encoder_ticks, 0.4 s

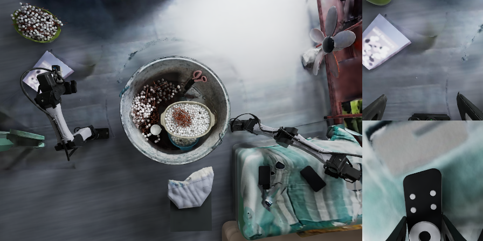R joints -127 113 137 -80 -4 -6, -263 -871 322, -26 -49 -83, -87 49 -2, 42. L joints 12 78 98 -85 5 10, 274 537 308, 44 0 -90, 1 -100 0, 92. Camera 6 -1 1635, 3 -4 -100, -6 -100 4
607,3338,3605,1136,1998,1984,42,2180,2933,3162,1082,2110,2166,92

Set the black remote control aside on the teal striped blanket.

620,3315,3549,1160,2016,1973,1,2180,2933,3162,1082,2110,2166,92
